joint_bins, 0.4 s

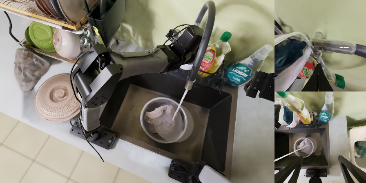R joints -13 76 99 -84 -5 -11, 274 -274 519, 47 -1 -88, -2 -100 0, 92. L joints -36 107 81 5 -13 -96, 483 -74 436, 87 -35 -35, 33 -14 94, 0. Camera -38 4 907, 41 16 -90, 37 -93 1

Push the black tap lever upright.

128 128 128 128 128 128 255 131 136 131 142 131 131 0
